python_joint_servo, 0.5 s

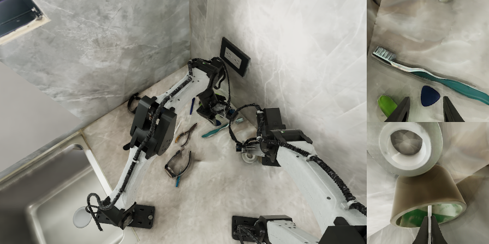R joints 8 81 46 -47 24 -82, 251 -266 57, 17 -39 -90, 98 0 19, 4. L joints -29 144 126 -75 29 99, 373 -71 27, -29 -40 -87, -80 60 -1, 43. Camera 60 -5 717, 39 9 -92, 10 -99 -6
right.servo_j([0.132, 1.415, 0.794, -0.816, 0.423, -1.427])
right.gripper.move(0.004)
left.servo_j([-0.508, 2.521, 2.199, -1.313, 0.513, 1.730])
left.gripper.move(0.043)

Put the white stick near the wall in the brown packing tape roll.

right.servo_j([0.139, 1.433, 0.783, -0.815, 0.423, -1.408])
right.gripper.move(0.000)
left.servo_j([-0.509, 2.525, 2.199, -1.313, 0.513, 1.725])
left.gripper.move(0.042)
